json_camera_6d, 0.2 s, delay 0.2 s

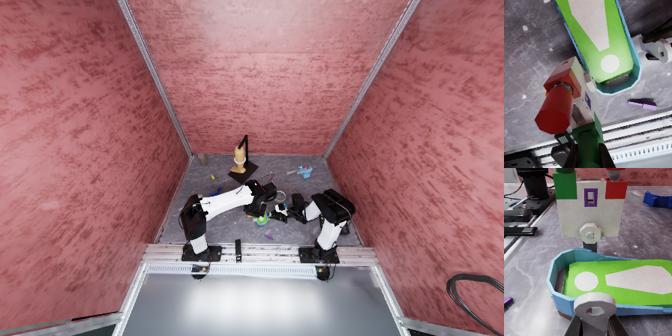R 113 285 845, -97 21 14, -8 -77 64, 18. L 16 248 748, 0 66 75, 95 23 -21, 16. Camera 873, 1 -64 -77
{"right": {"position": [0.113, 0.285, 0.845], "rotation": [-0.237, -0.606, -0.759, -0.077, -0.767, 0.637], "gripper": 0.018}, "left": {"position": [0.016, 0.248, 0.748], "rotation": [0.309, -0.718, 0.624, 0.951, 0.231, -0.205], "gripper": 0.016}}

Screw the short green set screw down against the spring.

{"right": {"position": [0.113, 0.285, 0.845], "rotation": [-0.238, -0.606, -0.759, -0.077, -0.767, 0.637], "gripper": 0.000}, "left": {"position": [0.017, 0.249, 0.752], "rotation": [0.899, -0.328, 0.290, 0.438, 0.685, -0.582], "gripper": 0.000}}
